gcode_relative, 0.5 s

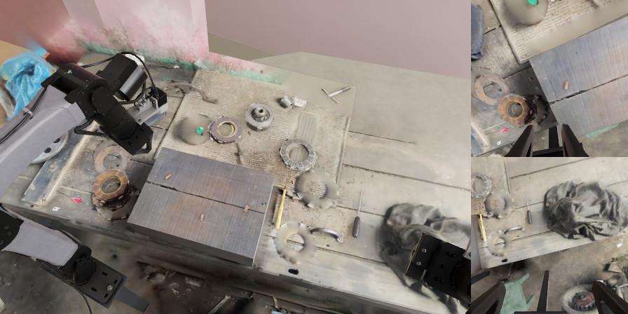R 273 -355 322, 48 1 -88, -1 -100 -2, 92. L 289 276 224, 22 -6 -97, -21 -98 2, 31. Camera 8 -110 861, 47 24 -85, 45 -89 0

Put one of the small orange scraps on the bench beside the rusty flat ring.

T2 G91 G1 X6.1 Y-33.3 Z-50.7 A1.6 B7.7 C-5.4 S24.6
